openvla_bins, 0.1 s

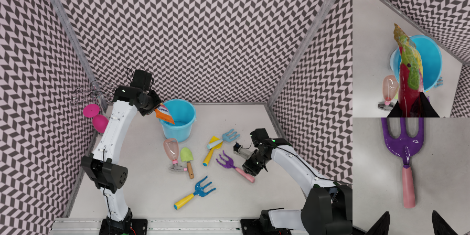R 354 242 828, -2 56 83, 70 -58 42, 57. L -96 -54 788, 24 7 97, 80 -59 -15, 18. Camera 884, -1 -64 -77

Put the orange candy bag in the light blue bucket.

129 128 128 128 128 128 158 132 128 133 128 128 129 0
